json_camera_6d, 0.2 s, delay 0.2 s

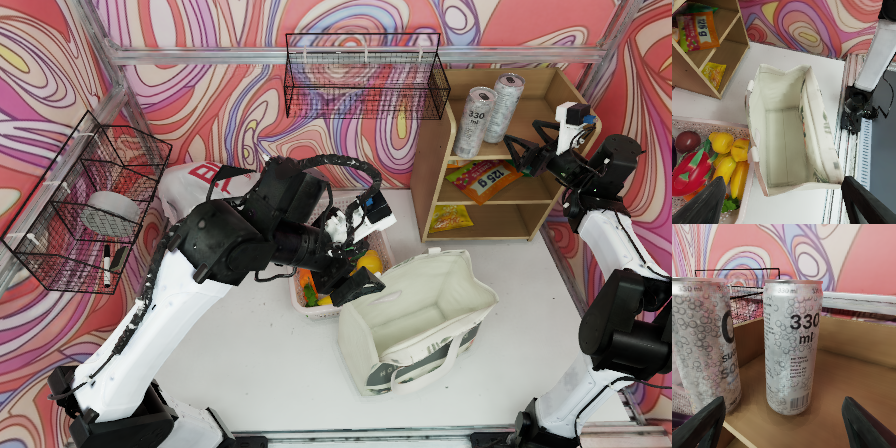R 397 -193 797, -53 -69 49, 85 -42 32, 81. L 45 58 570, 73 24 64, 31 72 -62, 82. Camera 872, -1 -65 -76
{"right": {"position": [0.397, -0.193, 0.797], "rotation": [0.016, -0.586, -0.810, 0.849, -0.420, 0.320], "gripper": 0.081}, "left": {"position": [0.045, 0.058, 0.570], "rotation": [0.607, -0.649, -0.458, 0.307, 0.723, -0.619], "gripper": 0.082}}

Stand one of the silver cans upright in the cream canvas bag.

{"right": {"position": [0.377, -0.221, 0.835], "rotation": [0.025, -0.616, -0.788, 0.859, -0.389, 0.332], "gripper": 0.081}, "left": {"position": [0.045, 0.058, 0.570], "rotation": [0.607, -0.649, -0.458, 0.307, 0.723, -0.619], "gripper": 0.082}}
